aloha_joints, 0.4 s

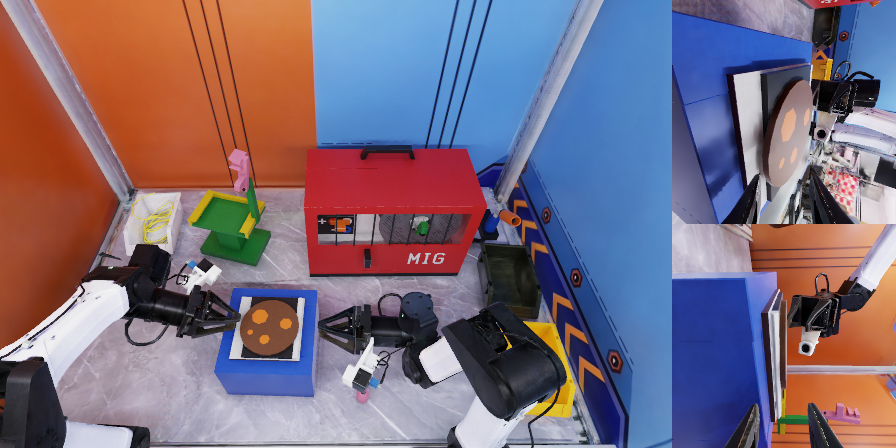R joints 24 96 18 74 -62 -94, 220 -42 148, 7 100 -3, 1 3 100, 36. L joints -4 80 52 -55 62 -8, 227 140 170, 0 -89 -46, 0 -46 89, 36. Camera -127 -58 873, 65 -1 -76, -1 -100 0
[-0.062, 1.395, 0.906, -0.954, 1.089, -0.140, 0.38, 0.427, 1.677, 0.309, 1.296, -1.076, -1.636, 0.38]

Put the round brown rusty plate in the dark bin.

[-0.062, 1.395, 0.906, -0.954, 1.089, -0.140, 0.38, 0.432, 1.684, 0.313, 1.306, -1.057, -1.631, 0.37]
